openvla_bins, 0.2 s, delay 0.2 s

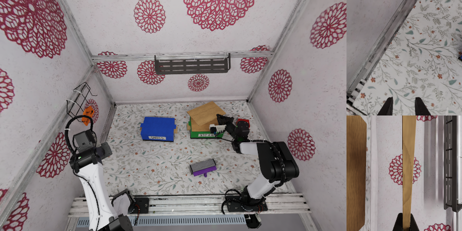R 283 3 903, -45 -64 62, -3 -69 -73, 6. L -356 181 719, -26 14 96, 86 -41 30, 29. Camera 888, -3 -63 -77

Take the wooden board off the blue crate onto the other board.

150 123 131 127 121 121 0 128 128 128 128 128 128 78
